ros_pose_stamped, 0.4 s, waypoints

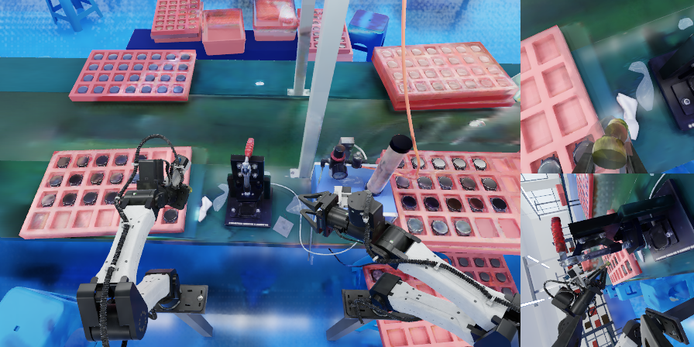R 202 -70 243, 55 76 -36, -35 -18 -92, 49. L 285 292 165, 61 -17 -78, -35 -94 -6, 25. Camera -196 35 978, 56 2 -83, 3 -100 0
right_pose: {position: {x: 0.2019, y: -0.0704, z: 0.2427}, orientation: {x: -0.759, y: 0.321, z: -0.127, w: 0.553}}
right_gripper: {position: 0.0491}
left_pose: {position: {x: 0.2846, y: 0.2923, z: 0.1653}, orientation: {x: 0.926, y: -0.176, z: 0.333, w: 0.029}}
left_gripper: {position: 0.0249}

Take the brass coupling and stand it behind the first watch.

right_pose: {position: {x: 0.2026, y: -0.0699, z: 0.2433}, orientation: {x: -0.759, y: 0.320, z: -0.127, w: 0.552}}
right_gripper: {position: 0.0500}
left_pose: {position: {x: 0.3380, y: 0.3585, z: 0.1273}, orientation: {x: 0.975, y: -0.136, z: 0.165, w: -0.066}}
left_gripper: {position: 0.0192}
